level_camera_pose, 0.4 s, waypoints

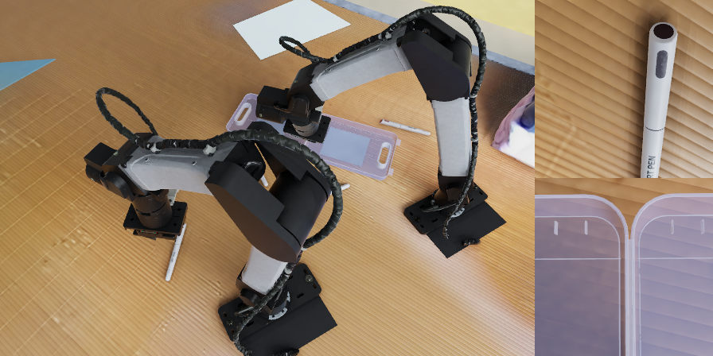R 109 697 630, 20 85 49, 93 0 -38, 24. L -207 651 314, -7 100 0, 99 7 -10, 36. Camera 720, 0 82 57, 100 0 0
R527674408520585549593500462024 L448663329493600500599507490036

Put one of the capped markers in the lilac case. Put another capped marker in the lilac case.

R524665405518586548595498468024 L452665329501600500599499488037
